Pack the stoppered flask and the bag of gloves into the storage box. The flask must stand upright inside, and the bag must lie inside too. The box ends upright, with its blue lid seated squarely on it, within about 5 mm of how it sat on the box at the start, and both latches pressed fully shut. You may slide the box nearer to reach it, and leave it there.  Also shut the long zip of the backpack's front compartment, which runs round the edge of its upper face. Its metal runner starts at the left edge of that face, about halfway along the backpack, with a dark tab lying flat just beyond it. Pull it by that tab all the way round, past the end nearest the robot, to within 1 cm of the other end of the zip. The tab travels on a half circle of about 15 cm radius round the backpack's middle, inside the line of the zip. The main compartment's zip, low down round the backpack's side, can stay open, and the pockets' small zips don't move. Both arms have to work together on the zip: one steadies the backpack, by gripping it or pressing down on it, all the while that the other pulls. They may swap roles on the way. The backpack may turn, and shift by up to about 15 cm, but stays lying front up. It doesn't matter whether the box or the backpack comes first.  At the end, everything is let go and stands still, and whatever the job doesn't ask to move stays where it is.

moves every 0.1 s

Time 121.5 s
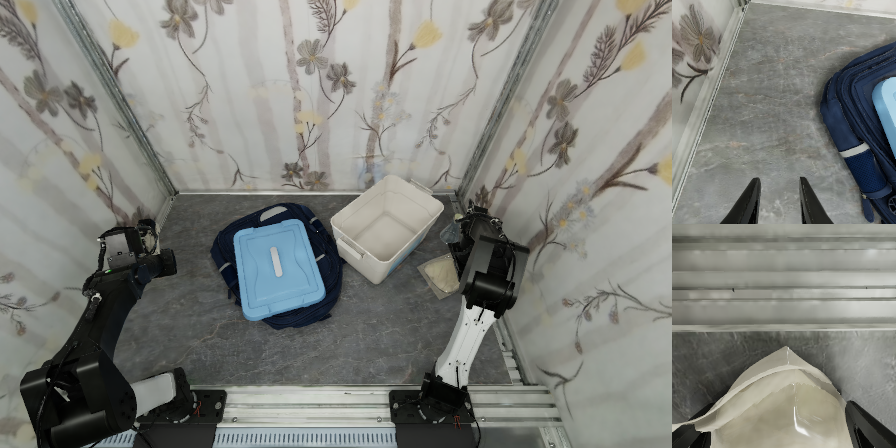C550 R600722380514599498498498400092 L380686369487571570598500519030

hold
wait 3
R500500500
R499501500
R499503500
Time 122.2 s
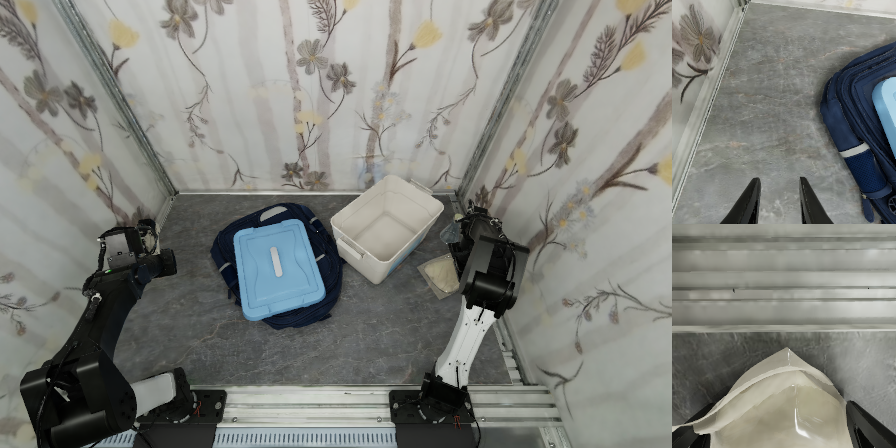C550 R600722380514599498498499400092 L380686369487571570598500519030

R499505500
R500506501501500500500
R500506501
R500507501
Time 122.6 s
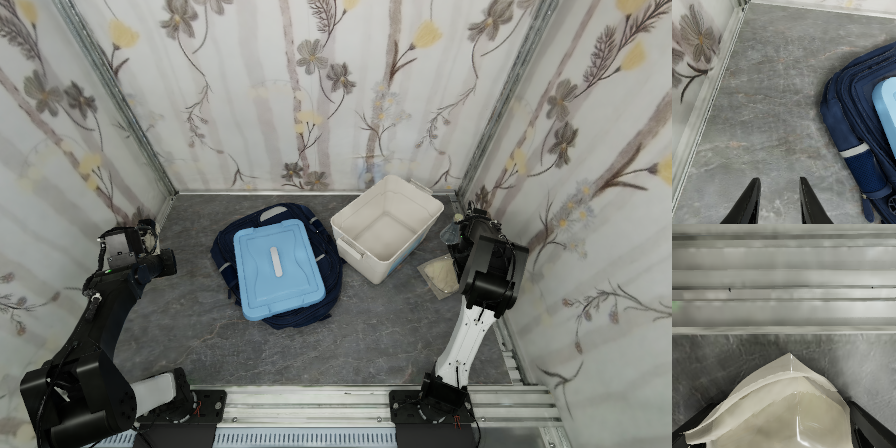C550 R600723380514599499498499400092 L380686369487571570598500519030

R500507501501500501500
R500505502501500501494
R500505502501500501494
R500505502502500501488
